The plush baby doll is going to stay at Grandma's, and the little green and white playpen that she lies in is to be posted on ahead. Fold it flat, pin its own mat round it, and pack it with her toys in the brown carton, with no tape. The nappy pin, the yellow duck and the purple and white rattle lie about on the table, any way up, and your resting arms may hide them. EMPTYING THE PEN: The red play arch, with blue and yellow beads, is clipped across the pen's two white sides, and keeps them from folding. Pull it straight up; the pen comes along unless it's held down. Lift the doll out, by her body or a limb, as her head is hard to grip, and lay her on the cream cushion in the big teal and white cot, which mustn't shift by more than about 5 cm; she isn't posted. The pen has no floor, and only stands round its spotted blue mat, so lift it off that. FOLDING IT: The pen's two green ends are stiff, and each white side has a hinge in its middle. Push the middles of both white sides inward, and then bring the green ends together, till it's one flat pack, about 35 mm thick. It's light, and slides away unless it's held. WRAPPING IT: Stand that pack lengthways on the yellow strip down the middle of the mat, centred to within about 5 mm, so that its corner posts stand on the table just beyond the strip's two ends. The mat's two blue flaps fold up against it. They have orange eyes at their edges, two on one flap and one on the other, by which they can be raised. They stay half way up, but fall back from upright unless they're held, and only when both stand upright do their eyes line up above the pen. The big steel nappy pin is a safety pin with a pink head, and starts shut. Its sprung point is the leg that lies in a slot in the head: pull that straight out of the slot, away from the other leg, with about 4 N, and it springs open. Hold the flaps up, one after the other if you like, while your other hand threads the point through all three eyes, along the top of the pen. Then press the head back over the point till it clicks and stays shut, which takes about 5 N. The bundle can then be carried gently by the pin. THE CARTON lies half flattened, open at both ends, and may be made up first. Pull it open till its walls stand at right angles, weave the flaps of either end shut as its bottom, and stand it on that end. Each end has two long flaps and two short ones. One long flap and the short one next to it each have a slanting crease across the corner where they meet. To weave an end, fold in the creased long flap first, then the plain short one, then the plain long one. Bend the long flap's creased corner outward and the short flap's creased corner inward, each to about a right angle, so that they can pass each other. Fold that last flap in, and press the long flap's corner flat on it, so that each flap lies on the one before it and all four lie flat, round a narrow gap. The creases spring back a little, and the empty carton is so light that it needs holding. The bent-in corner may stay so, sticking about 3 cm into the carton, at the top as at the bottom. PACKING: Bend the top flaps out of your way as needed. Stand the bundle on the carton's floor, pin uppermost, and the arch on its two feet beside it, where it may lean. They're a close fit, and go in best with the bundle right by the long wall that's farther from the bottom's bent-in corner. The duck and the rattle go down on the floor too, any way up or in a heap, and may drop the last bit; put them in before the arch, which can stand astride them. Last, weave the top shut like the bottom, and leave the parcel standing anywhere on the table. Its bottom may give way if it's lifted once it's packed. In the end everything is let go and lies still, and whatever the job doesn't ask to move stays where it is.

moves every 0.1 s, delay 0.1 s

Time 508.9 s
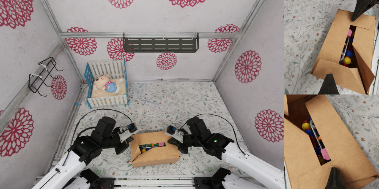C550 R536670315432570520532504595000 L490659314564570530542500409000

R505502508503504497500 L504490496500517499500
R505502508503504497500 L507494493502513496500
R505502508503504497500 L510496492503510494500
R505502508503504497500 L510500494502507493500
R505502508503504497500 L513498497503506493500
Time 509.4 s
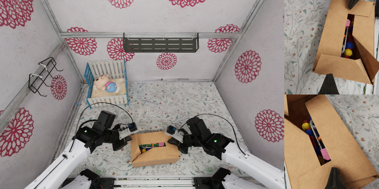C550 R536670315432570520532504595000 L488663314562576519531498405000

R505502508503504497500 L517494500504505492500
R505502508503504497500 L521490503505505492500
R505502508503504497500 L522491503504504492500
R505502508503504497500 L522492502503503493500
R505502508503504497500 L520493503503502493500
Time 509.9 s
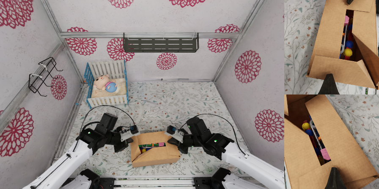C550 R536670315432570520532504595000 L490667314563576517528498404000

R505502508503504497500 L519493503503502493500
R505502508503504497500 L519494503503502493500
R505502508503504497500 L519494503503502494500
R505502508503504497500 L519495503503502494500
R505502508503504497500 L518496503502502494500
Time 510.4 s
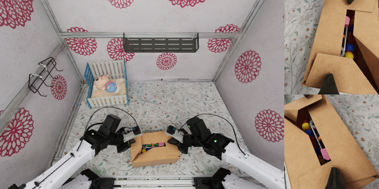C550 R536670315432570520532504595000 L493669314564575518528499404000

R505502508503504497500 L516498502502502494500
R505502508503504497500 L514498502502502494500
R505502508503504497500 L513499501502502495500
R505502508503504497500 L511499499501501496500
R505502508503504497500 L510502498499501496500
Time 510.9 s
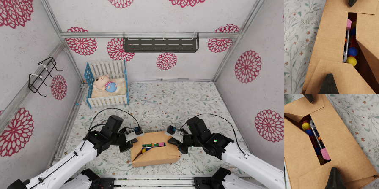C550 R536670315432570520532504595000 L496670316566573520527501404000

R505502508503504497500 L508505497498501497500
R505502508503504497500 L507506496498501498500
R505502508503504497500 L506505495497501499500
R505502508503504497500 L505504494497501499500
R505502508503504497500 L504504493496501500500
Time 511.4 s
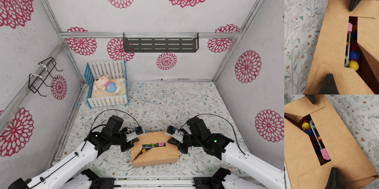C550 R536670315432570520532504595000 L497670317568570522527503404000

R505502508503504497500 L503504493496501500500
R505503508503504497500 L503505493496501500500
R505502508503504497500 L503504493496501500500
R505502508503504497500 L503505493496501500500
R505502508503504497500 L503505493496501500500
R505503508503504497500 L502495493496501500500
R505502508503504497500 L501485492496501500500
R505502508503504497500 L500476492496501500500
R505502508503504497500 L500467493497501500500
R505502508503504497500 L504461493498500498500
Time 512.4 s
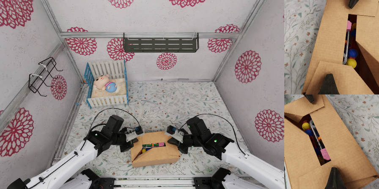C550 R536670315432570520532504595000 L496670316565573519528500404000

R506503508503504497500 L505459493500497497500
R505502508503504497500 L507465488499491498500
R505503508502504497500 L509470485497485499500
R505503508502504497500 L510473483496479499500
R505502508503504497500 L509475487496474499500
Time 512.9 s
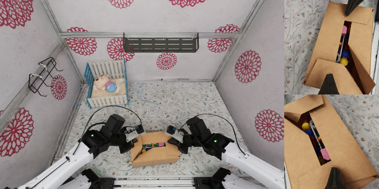C550 R536670315432570520532504595000 L496662312560576523536500407000

R505502508503504497500 L508475489496470499500
R505502508503504497500 L507475491496468499500
R505502508503504497500 L506475491496467499500
R505502508503504497500 L505477492496466499500
R505502508503504497500 L504479491496465499500
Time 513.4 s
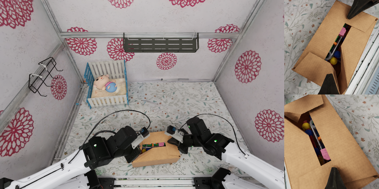C550 R536670315432570520532504595000 L499658305547581534560499420000

R505502508503504497500 L503480491496465499500
R505502508503504497500 L503482489496465498500
R505502508503504497500 L502485487496466498500
R505502508503504497500 L502491482496467499500
R505502508503504497500 L502496479496467499500
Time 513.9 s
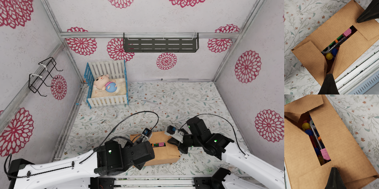C550 R536670315432570520532504595000 L502656299527586544584501446000

R505502508503504497500 L502499478497468499500
R505502508503504497500 L501500480497471498500
R505502508503504497500 L501498483498475497500
R505502508503504497500 L500498488499480497500
R505502508503504497500 L501498491499485497500
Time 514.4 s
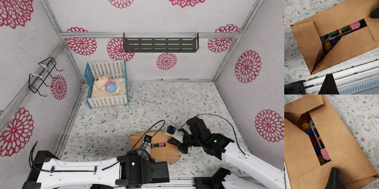C550 R536670315432570520532504595000 L503659291509588546596504474000

R505502508503504497500 L501499494500488497500
R505502508503504497500 L502499496500492497500
R505502508503504497500 L503499497500495496500
R505502508503504497500 L503500498500498497500
R505502508503504497500 L502503499500499497500
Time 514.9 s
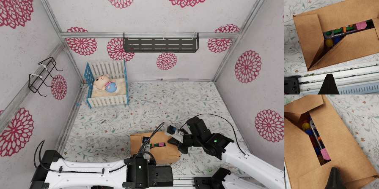C550 R536670315432570520532504595000 L503661290504589546599503485000

R505502508503504497500 L502501499
R505502508503504497500 L503498498500500497500
R505502508503504497500 L505495498500500496500
R505502508503504497500 L504495498500500497500
R505502508503504497500 L503495498500500497500
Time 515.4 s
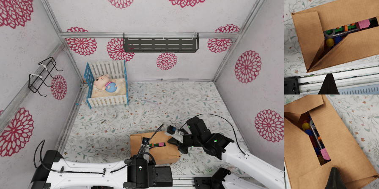C550 R536670315432570520532504595000 L503663290504589546599504485000

R505502508503504497500 L503495498
R505502508503504497500 L503495498
R505502508503504497500 L503495498
R505502508503504497500 L503495498
R505502508503504497500 L503495498
R505502508503504497500 L502495498
R505502508502504497500 L502495498
R505502508502504497500 L502495499
R505502508503504497500 L502495499
R505502508503504497500 L502495499
R505502508503504497500 L502495499
R505502508503504497500 L502495499
R505502508503504497500 L502495499
R505502508503504497500 L502495499
R505502508503504497500 L502495499
R505502508503504497500 L502496499
R505502508503504497500 L501498499
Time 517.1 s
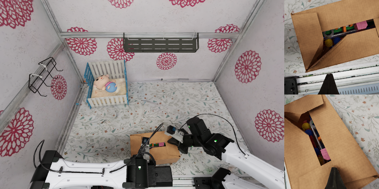C550 R536670315432570520532504595000 L503663290505589546599502486000

R505502508503504497500
R505502508503504497500
R505502508503504497500 L500506501
R505502508503504497500 L500512503
R505502508503504497500 L497512506
R505502508503504497500 L495510508
R505502508503504497500 L494506510
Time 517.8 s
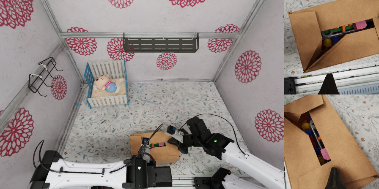C550 R536670315432570520532504595000 L504664290507588546599500486000

R505502508503504497500 L493504511
R505502508503504497500 L492506511
R505502508503504497500 L492506510
R505502508503504497500 L492506511500501503500
R505502508503504497500 L491506512500501503500
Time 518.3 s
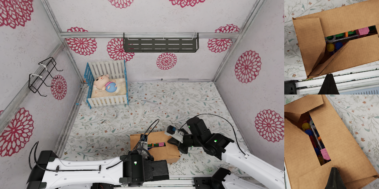C550 R536670315432570520532504595000 L502663293507588547599499487000

R505502508503504497500 L490507513
R505502508503504497500 L489507513499502502500
R505502508503504497500 L489509512499502502500
R505502508503504497500 L491510511499502502500
R505502508503504497500 L492514509498503502500
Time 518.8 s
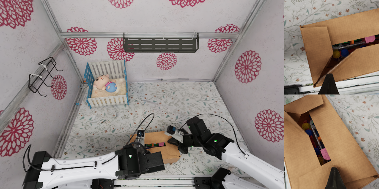C550 R536670315432570520532504595000 L499663299507587548599499488000

R505502508503504497500 L493516509498503502500
R505502508503504497500 L494517507498503502500
R505502508503504497500 L496518506498503502500
R505502508503504497500 L498518504498502501500
R506502508502504497500 L499518502498502501500
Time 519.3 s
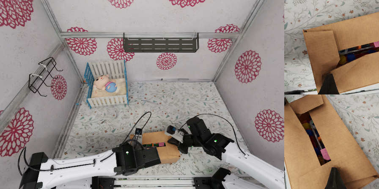C550 R536670315432570520532504595000 L496667302506587548599501487000

R506503508502504497500 L500514501497502501500
R505502508503504497500 L500514500497502501500
R505502508503504497500 L499515500497501501500
R505502508503504497500 L498515500
R505502508503504497500 L498516500
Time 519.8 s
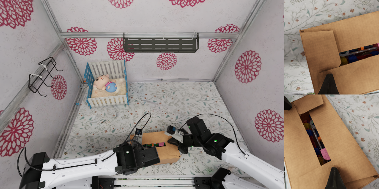C550 R536670315432570520532504595000 L496669303506587548599500486000

R505502508503504497500 L498517500497501501500
R505502508503504497500 L498517499497501501500
R505502508503504497500 L498514499497501502500
R505502508503504497500 L498512499497501502500
R506502508503504497500 L498512499497501502500
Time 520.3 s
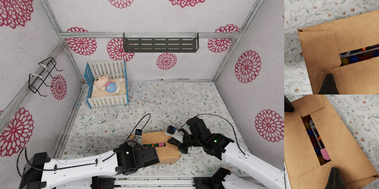C550 R536670315432570520532504595000 L496671303507587549599500486000

R505502508503504497500 L498512499497501502500
R505502508503504497500 L498512499497501502500
R505502508502504497500 L498512499497501502500
R505502508503504497500 L497512498497501502500
R505502508503504497500 L497512498497501502500
R505502508503504497500 L497512498497501502500
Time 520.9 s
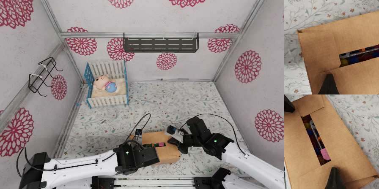C550 R536670315432570520532504595000 L497671304508587549599499486000

R505502508503504497500 L497512498497501503500
R505502508503504497500 L497512497497501503500
R505502508503504497500 L497512497497501503500
R505497507503504497500 L498505498497501503500
R504492505503504497500 L498499499497501503500
R504487504502504497500 L499493499497501503500
R504484503502504497500 L500487500497500503500
R505478503502504498500 L499483500498500502500
R503472502503503500500 L495482500498500503500
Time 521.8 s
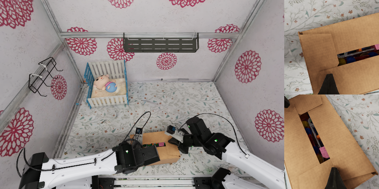C550 R538670315435573521534503594000 L497668304508587548599498486000

R503465502503502502500 L487481499497501504500
R503459503504500504500 L482478499498501504500
R502453504505499506500 L479476498498501503500
R501451504506499507500 L478474497498501502500
R497459502506497507500 L484483497498501503500
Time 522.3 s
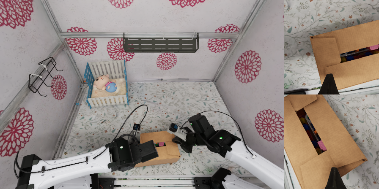C550 R542666315441578522539503592000 L494659304508587548599499486000

R494467501506496507500 L489492497498501503500
R492473501506496508500 L493499497498502504500
R491473502506496508500 L496501498498501503500
R490472504507497509500 L497500498
R490471504507497509500 L498500499
